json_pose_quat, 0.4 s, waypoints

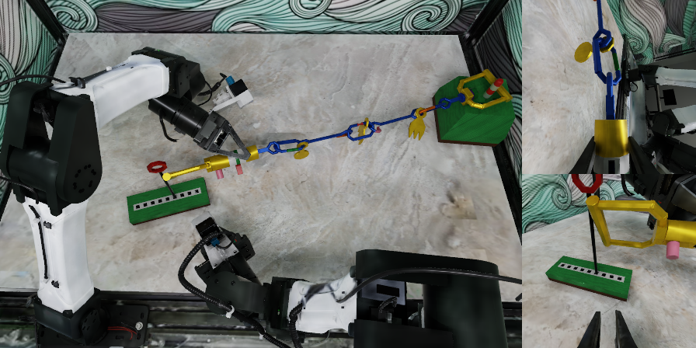R 172 98 82, 79 56 -27, 58 -82 0, 12. L 309 34 126, -42 -83 -35, -46 -14 88, 28. Camera -2 -18 698, 42 3 -91, 2 -100 -2
{"right": {"position": [0.172, 0.098, 0.082], "rotation": [0.184, -0.758, -0.241, -0.577], "gripper": 0.012}, "left": {"position": [0.309, 0.034, 0.126], "rotation": [0.568, 0.753, -0.330, -0.033], "gripper": 0.028}}

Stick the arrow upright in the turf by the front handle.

{"right": {"position": [0.174, 0.100, 0.105], "rotation": [0.202, -0.750, -0.226, -0.588], "gripper": 0.011}, "left": {"position": [0.309, 0.039, 0.123], "rotation": [0.562, 0.756, -0.334, -0.031], "gripper": 0.000}}
